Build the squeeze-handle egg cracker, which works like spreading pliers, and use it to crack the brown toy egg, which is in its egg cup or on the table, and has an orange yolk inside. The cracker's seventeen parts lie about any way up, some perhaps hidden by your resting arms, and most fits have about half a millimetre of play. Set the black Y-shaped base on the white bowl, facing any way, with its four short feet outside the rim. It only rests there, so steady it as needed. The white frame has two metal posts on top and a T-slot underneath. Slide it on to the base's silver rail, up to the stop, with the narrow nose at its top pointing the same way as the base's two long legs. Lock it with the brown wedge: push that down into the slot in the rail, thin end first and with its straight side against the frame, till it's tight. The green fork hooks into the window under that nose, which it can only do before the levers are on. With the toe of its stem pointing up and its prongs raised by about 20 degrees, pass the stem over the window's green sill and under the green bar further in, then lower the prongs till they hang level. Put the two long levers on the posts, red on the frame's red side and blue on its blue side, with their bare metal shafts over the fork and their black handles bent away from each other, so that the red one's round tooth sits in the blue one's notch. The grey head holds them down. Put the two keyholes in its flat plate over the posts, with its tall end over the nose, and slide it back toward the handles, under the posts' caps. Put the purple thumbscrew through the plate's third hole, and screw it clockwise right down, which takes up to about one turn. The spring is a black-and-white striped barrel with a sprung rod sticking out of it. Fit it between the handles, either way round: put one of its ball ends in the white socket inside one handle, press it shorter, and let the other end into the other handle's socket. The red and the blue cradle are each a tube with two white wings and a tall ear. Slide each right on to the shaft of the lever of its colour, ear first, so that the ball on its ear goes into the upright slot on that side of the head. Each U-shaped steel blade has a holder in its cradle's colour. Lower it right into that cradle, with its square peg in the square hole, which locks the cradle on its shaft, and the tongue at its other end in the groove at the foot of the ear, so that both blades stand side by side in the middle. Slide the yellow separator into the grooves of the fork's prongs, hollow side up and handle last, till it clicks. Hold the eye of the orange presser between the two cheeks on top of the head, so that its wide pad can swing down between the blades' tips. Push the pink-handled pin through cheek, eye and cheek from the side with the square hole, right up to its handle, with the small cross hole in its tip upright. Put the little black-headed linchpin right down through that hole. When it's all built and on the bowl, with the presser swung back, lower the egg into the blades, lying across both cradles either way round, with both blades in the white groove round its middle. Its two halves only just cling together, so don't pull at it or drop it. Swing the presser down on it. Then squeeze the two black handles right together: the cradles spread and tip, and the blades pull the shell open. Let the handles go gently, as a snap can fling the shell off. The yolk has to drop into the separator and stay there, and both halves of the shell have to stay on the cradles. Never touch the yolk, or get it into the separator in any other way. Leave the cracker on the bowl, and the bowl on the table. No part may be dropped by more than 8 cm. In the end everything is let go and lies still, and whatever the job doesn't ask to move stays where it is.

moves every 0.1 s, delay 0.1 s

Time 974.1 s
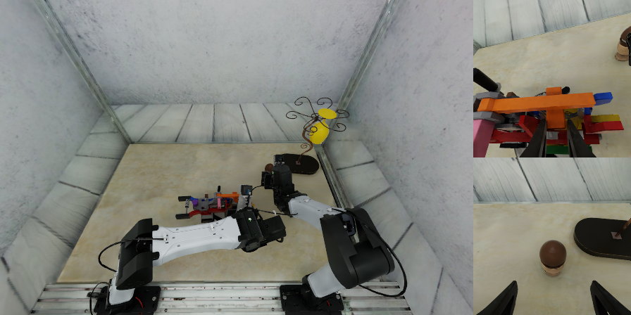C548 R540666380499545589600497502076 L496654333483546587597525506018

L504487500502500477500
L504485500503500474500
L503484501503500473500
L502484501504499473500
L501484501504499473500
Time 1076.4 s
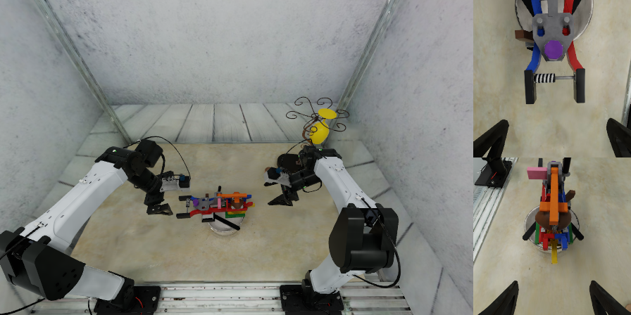C548 R525647339420560495491496599074 L440648336535594500505499400097

done
